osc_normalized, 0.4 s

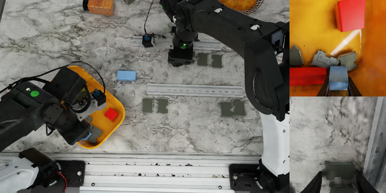R 366 -64 15, 1 11 -99, 100 -7 0, 54. L 116 210 46, -8 -12 -99, -70 -70 14, 28. Camera 7 -6 712, 30 6 -95, 2 -100 -5

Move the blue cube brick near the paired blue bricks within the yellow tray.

[0.001, -0.005, 0.094, 0.000, 0.000, 0.000, -0.17, 0.022, -0.001, 0.099, 0.003, 0.007, 0.017, 0.57]
